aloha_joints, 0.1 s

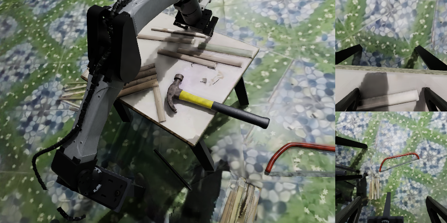R joints -13 78 98 -84 -6 -11, 278 -354 299, 46 0 -89, -1 -100 -1, 93. L joints -12 153 142 -59 0 -1, 577 192 14, 33 -6 -94, -18 -98 0, 93. Camera 56 0 547, 33 30 -89, 36 -91 -17
[-0.204, 2.677, 2.480, -1.034, -0.007, -0.023, 0.99, -0.222, 1.359, 1.715, -1.462, -0.106, -0.183, 1.00]

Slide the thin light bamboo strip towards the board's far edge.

[-0.194, 2.675, 2.464, -1.036, -0.003, -0.013, 1.00, -0.222, 1.359, 1.715, -1.462, -0.106, -0.183, 1.00]
